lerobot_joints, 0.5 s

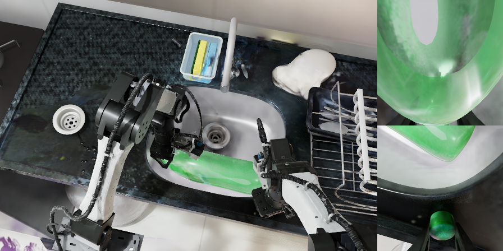R joints 18 79 36 -47 1 -11, 179 -171 22, -1 -1 -100, 50 -87 1, 31. L joints -13 138 74 -45 10 80, 289 131 -112, -34 -10 -94, -94 4 33, 45. Camera -94 -20 1029, 40 9 -91, 22 -98 0
{"right_j1.pos": 18.5, "right_j2.pos": 79.1, "right_j3.pos": 36.0, "right_j4.pos": -47.3, "right_j5.pos": 0.6, "right_j6.pos": -11.3, "right_grip.pos": 33, "left_j1.pos": -13.1, "left_j2.pos": 137.6, "left_j3.pos": 74.3, "left_j4.pos": -44.8, "left_j5.pos": 10.0, "left_j6.pos": 79.5, "left_grip.pos": 48}

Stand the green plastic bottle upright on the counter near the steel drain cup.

{"right_j1.pos": 18.3, "right_j2.pos": 77.4, "right_j3.pos": 38.5, "right_j4.pos": -51.8, "right_j5.pos": 0.0, "right_j6.pos": -11.6, "right_grip.pos": 0, "left_j1.pos": -13.2, "left_j2.pos": 135.2, "left_j3.pos": 74.6, "left_j4.pos": -47.5, "left_j5.pos": 10.0, "left_j6.pos": 79.4, "left_grip.pos": 0}
